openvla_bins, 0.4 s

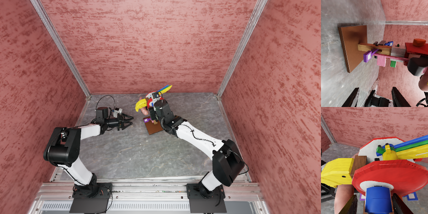R -38 -2 807, -37 -38 85, 91 -30 27, 45. L -192 90 902, 88 -6 47, 30 -70 -65, 44. Camera 889, 0 -64 -77

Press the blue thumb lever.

135 133 118 127 127 127 160 128 128 128 128 128 128 127
